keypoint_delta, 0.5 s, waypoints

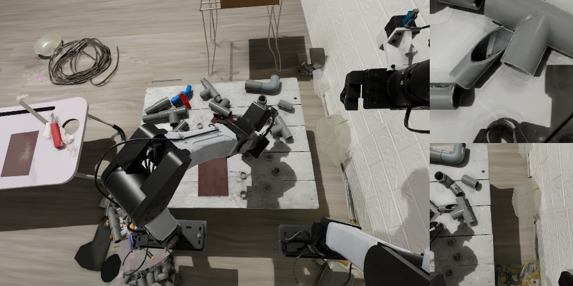R 267 395 260, 1 89 45, 100 1 -5, 95. L 65 678 298, 32 88 34, 72 0 -69, 24. Camera 700, -10 91 40, 99 11 0

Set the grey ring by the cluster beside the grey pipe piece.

R500500500 L504505498498499503504499497
